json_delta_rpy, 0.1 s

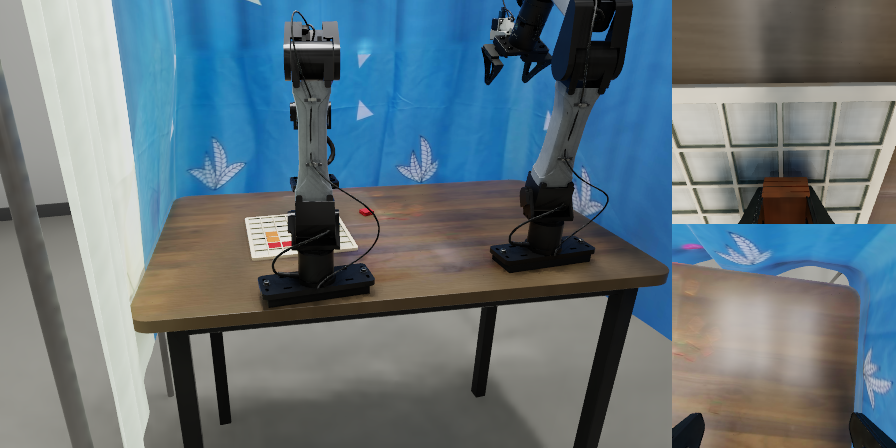R 268 -278 318, 46 -2 -89, 0 -100 2, 92. L 294 163 23, -1 -1 -100, -5 -100 1, 24. Camera -798 414 482, 89 -24 -39, -27 -96 0

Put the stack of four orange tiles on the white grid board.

{"left": {"rotation": {"roll": -0.2, "pitch": -0.3, "yaw": 0.1}, "grip": 0.54}}
